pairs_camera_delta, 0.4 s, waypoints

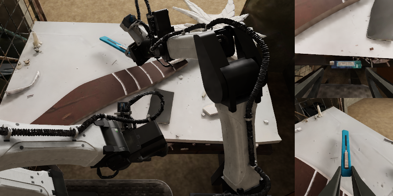R -59 -158 869, -63 -5 77, 63 -61 47, 23. L -62 128 708, -3 6 100, 100 0 3, 94. Camera 692, 2 -54 -84

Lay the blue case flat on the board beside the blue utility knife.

R: position x=-7 y=+0 z=+22 rotation rx=+3.5 ry=+0.7 rz=+1.6 grip=-23 | L: grip=-1
